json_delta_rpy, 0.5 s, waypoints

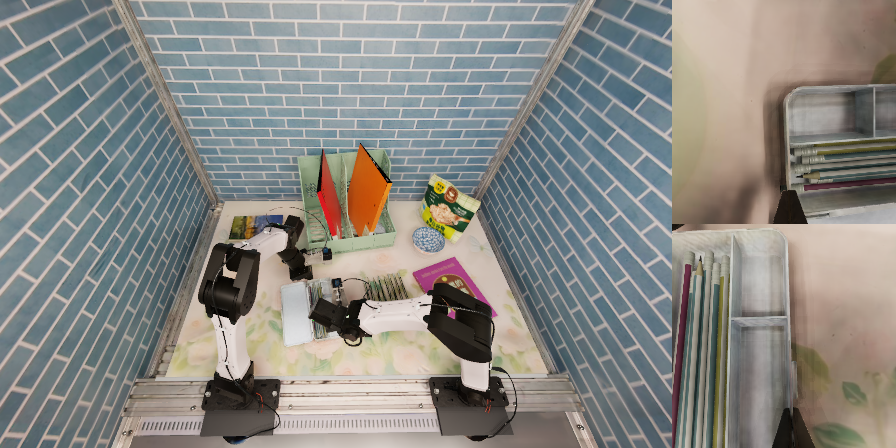R 221 43 25, 54 10 -84, 17 -99 -1, 2. L 339 138 42, -7 -39 -92, -98 -16 14, 0. Camera -123 64 885, 64 -2 -77, -1 -100 1

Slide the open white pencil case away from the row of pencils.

{"right": {"position": {"x": 0.4, "y": 2.8, "z": 21.6}, "rotation": {"roll": 0.1, "pitch": 0.0, "yaw": 0.8}, "grip": 0.18}, "left": {"position": {"x": -4.8, "y": 2.6, "z": -11.6}, "rotation": {"roll": 1.1, "pitch": 2.5, "yaw": 0.2}}}
